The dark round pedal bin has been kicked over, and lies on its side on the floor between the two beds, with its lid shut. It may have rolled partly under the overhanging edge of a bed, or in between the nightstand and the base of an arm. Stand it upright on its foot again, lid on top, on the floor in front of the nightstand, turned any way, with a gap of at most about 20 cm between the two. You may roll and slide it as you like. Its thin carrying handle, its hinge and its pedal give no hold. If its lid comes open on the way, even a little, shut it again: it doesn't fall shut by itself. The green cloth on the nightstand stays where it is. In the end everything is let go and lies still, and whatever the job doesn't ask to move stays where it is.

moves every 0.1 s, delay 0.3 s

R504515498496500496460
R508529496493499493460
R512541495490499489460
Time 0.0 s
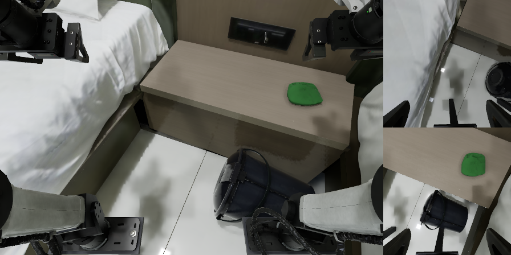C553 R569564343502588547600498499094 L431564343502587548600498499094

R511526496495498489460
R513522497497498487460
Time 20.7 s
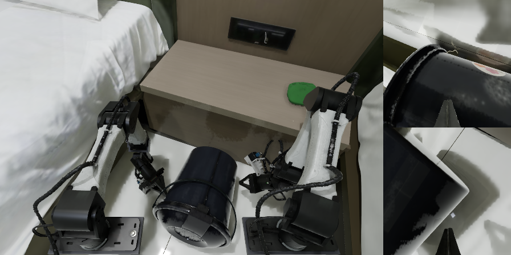C553 R546702328434572522575559532000 L471706318564541436549542576000

R503499471468510497500 L507476496478484497500
R503499472468509496500 L506474499481489497500
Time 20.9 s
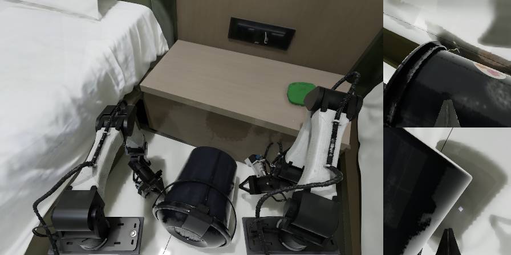C553 R545702324434573515575563520000 L471707316569537438544546577000

R503499473468508495500 L506474502484492498500
R503499472468507495500 L505474502485493498500
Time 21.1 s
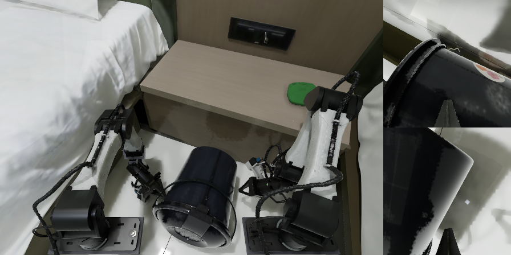C553 R545702320433574509575566507000 L471708315574532441540550577000

R502499469467505494500 L505475501486494498500
R501499466466505494500 L505476501486494498500
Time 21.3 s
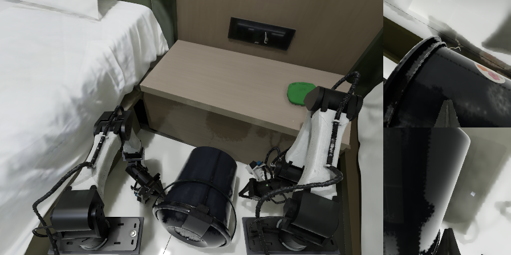C553 R544702317433575502574567494000 L472707315575532441539551577000

R499499464467503493500 L504477500487495498500
R498499463468502493500 L502480499488496499500
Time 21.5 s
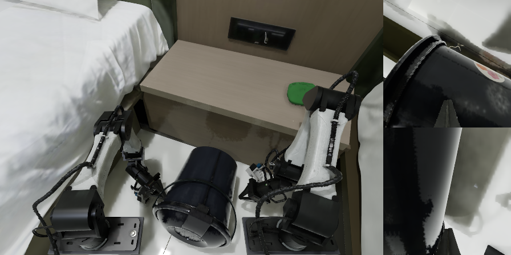C553 R544702314434575495574565483000 L472707315575531442538552577000

R498499462471501494500 L501484497490498499500
R500499467476501495500 L501487497492499500500
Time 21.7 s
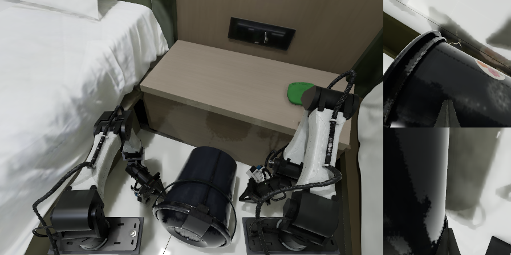C553 R544702312435575488575561474000 L473705316577528443537553576000

R501498468479500495500 L500491497495500500500
R501498471480499495500 L500495498497501500500
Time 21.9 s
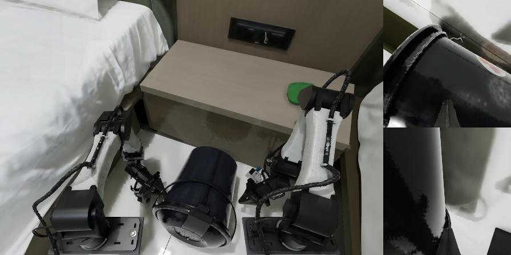C553 R543702310436574481575557468000 L473703316578526444535556575000

R501498471480498495500 L500497498
R500498471480498495500
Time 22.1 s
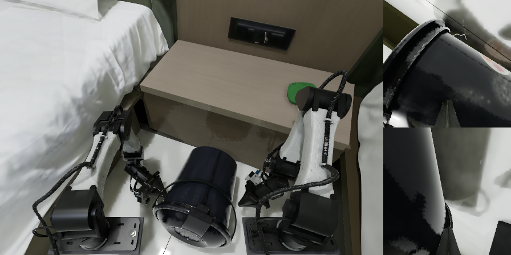C553 R543702308436573478575555463000 L473702316579524443535559573000

R500497470480498494500
R501497471481498495500
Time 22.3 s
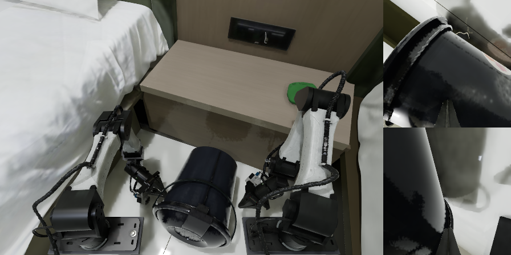C553 R542702306436572474575552460000 L473701316579523443535560572000

R502497474484498495500
R503497478487498496500
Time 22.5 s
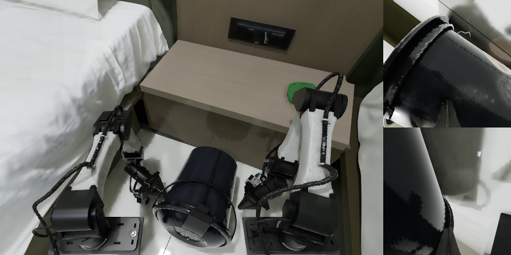C553 R542702305437572471576550457000 L473701316579522443535560572000

R504496479488497496500
R504497480489497496500
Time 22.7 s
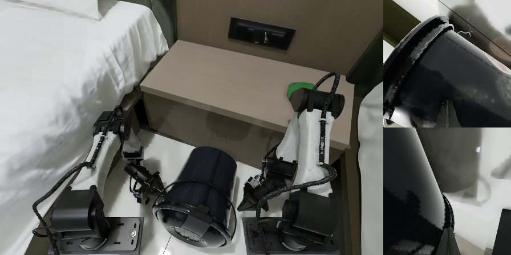C553 R541702304437571469576547455000 L473701316579522443535560572000

R504497480490497496500
R503497483491497497500
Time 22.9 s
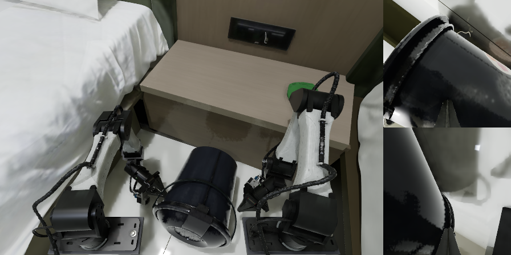C553 R541702303437571468576547454000 L473701316579522443535560572000

R502497487493498498500
R501498492496499499500
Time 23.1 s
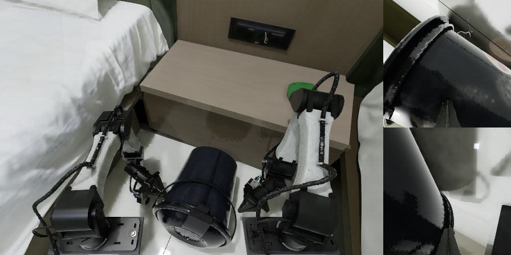C553 R542702302438571465577544453000 L473701316579522443535560572000

R500499497
hold
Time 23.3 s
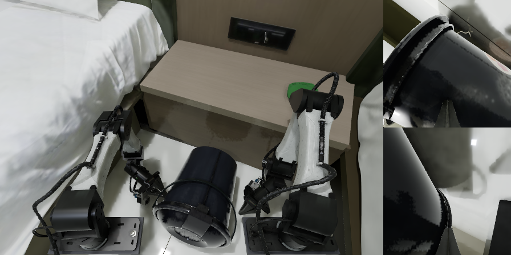C553 R542702299440570462578541452000 L473701316579522443535560572000

hold
hold
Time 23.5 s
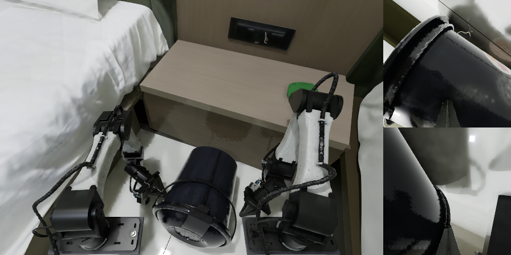C553 R542701298440570460578540452000 L473701316579522443535560572000

hold
R488500496499503505500 L499501500502501498500
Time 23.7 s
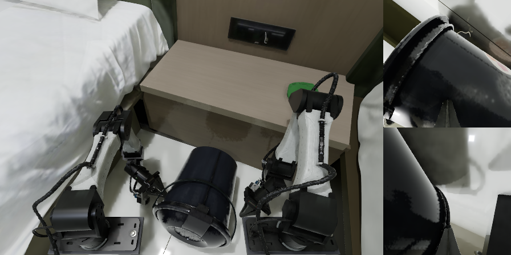C553 R542701298440570460578540452000 L473701316579522443535560572000

R476501491497506510500 L499501500503502497500
R468500488495509514500 L500500498503503495500
R465499492496511516500 L500500497502504494500
R471496512502514516500 L504497492497502495500
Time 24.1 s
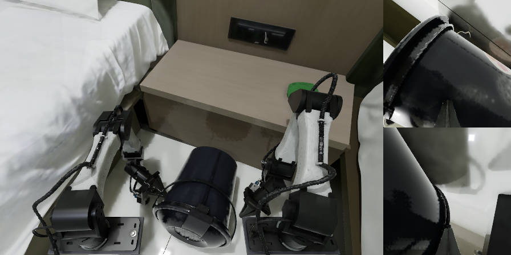C553 R539702294438565457577540450000 L473701316579523443536558573000

R476493527507515516500 L507494485492500496500
R479489534509516515500 L510489480487498496500
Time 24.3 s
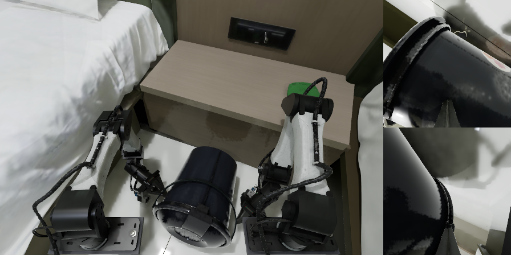C553 R535702291434560455573541446000 L473701318579524443538554575000

R481486533508516515500 L512486481485496496500
R485475518500512513500 L510475478482495496500
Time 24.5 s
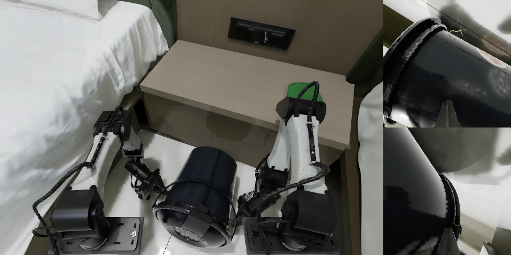C553 R532701291428555459568546442000 L473701318578523442540553575000

R487464509493510513500 L510464472478495495500
R488453504488508513500 L509455466474495494500
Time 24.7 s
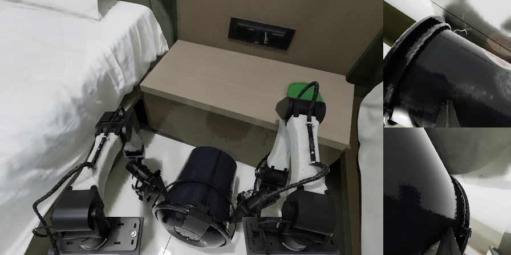C553 R531700293425553462564548440000 L473701317578522441541554573000

R488444503485508514500 L510448468473495494500
R488438507485508514500 L510444475474495495500
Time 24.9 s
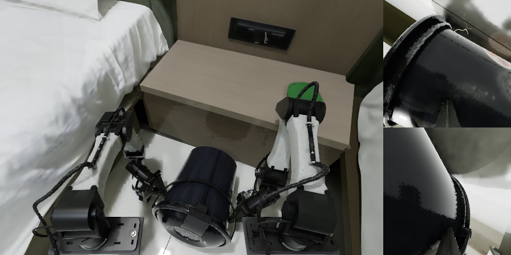C553 R531699292425553460565546440000 L473700314578519440541556572000

R487435510485510514500 L509442480476494496500
R486436507484509514500 L510444480477496496500
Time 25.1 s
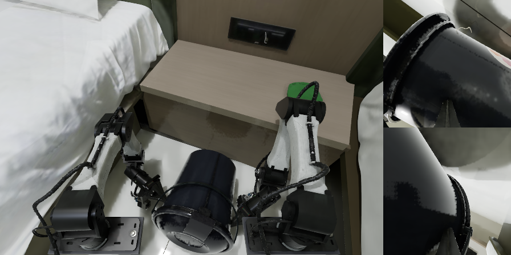C553 R532694287428548450569539439000 L473695307578511439543562566000

R485439502482509513500 L511447478478497497500
R485443496481507512500 L513453474480500498500
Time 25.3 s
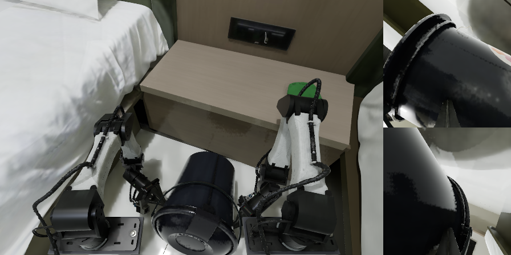C553 R533690287430545445570536439000 L474691304578507438544564563000

R486446492480506511500 L516457471481503499500
R487447499480510508500 L517461480483502502500
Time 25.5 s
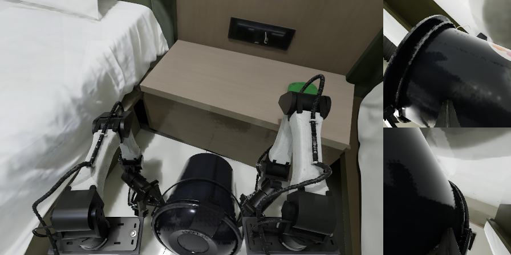C553 R534685285431541440572532439000 L474685300578503438545567559000

R487448508480516506500 L517465491484499505500
R486452524482525503500 L516470512486492508500
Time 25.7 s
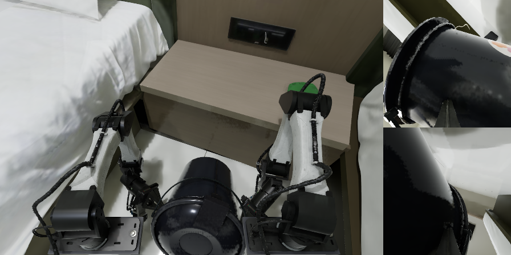C553 R535682281435536433576527441000 L475680295576498435547571552000

R486456536484531501500 L515476527488487510500
R488460542486535500500 L515481536488483511500
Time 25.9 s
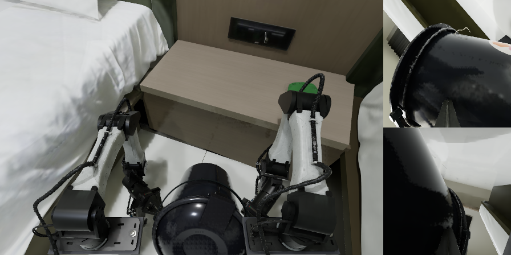C553 R537679279438532428579523443000 L475676291572495430550573546000

R488463543487536500500 L514482540487481512500
R489466543487536500500 L513483541486480512500
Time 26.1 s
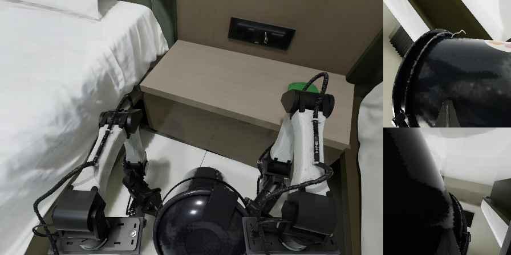C553 R538676281435531431575518437000 L476674292572496431548575545000

R491468542488535500500 L513484541486481511500
R492471541488534500500 L513486541486481511500
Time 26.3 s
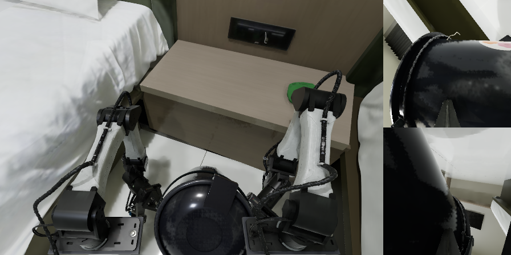C553 R538674286428532438568514428000 L477673296575498433543578546000

R494473540489533500500 L513487540486483510500
R495476539490533501500 L513489541486483510500
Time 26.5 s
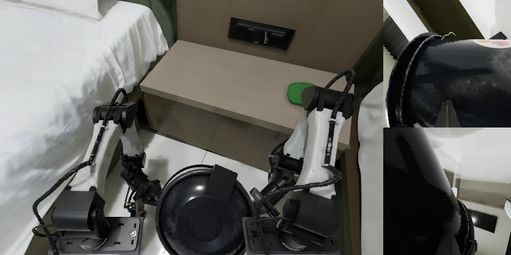C553 R538673290422533446560510420000 L477672301579501439535581547000

R496478539491533501500 L513490541486484509500
R497481538492532502500 L514492541486484509500
